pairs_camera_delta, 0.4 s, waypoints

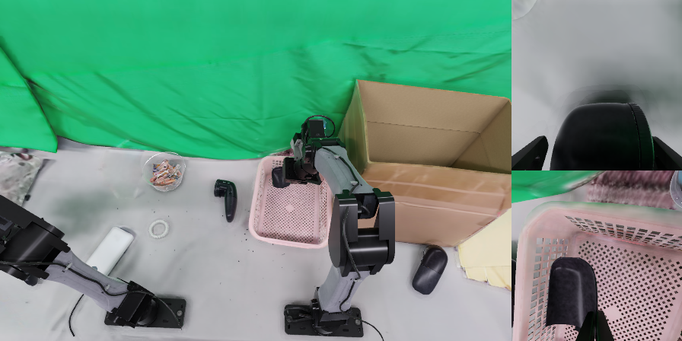R 106 23 917, -28 28 92, 96 9 26, 4. L -630 215 843, -9 48 87, 82 -46 34, 92. Camera 877, 2 -55 -84

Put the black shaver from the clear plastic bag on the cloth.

R: position x=-1 y=-11 z=-13 rotation rx=+1.0 ry=+0.0 rz=+0.4 grip=-4 | L: position x=+1 y=+4 z=+7 rotation rx=-0.6 ry=+0.2 rz=-1.2 grip=+1
